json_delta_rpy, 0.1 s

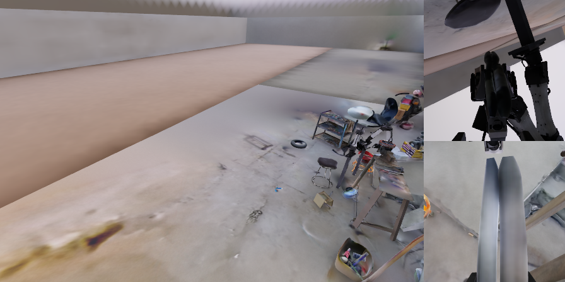R 64 30 701, 67 56 -48, 73 -61 31, 33. L 143 154 736, -47 -82 -32, 74 -57 36, 41. Camera 933 -3725 2513, -70 52 -49, 59 80 0

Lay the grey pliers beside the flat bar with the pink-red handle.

{"right": {"position": {"x": 2.4, "y": -5.6, "z": 2.6}, "rotation": {"roll": -3.5, "pitch": 1.3, "yaw": 1.5}, "grip": 0.00}, "left": {"position": {"x": 3.3, "y": 24.3, "z": -14.3}, "rotation": {"roll": 3.5, "pitch": -0.9, "yaw": 1.5}}}
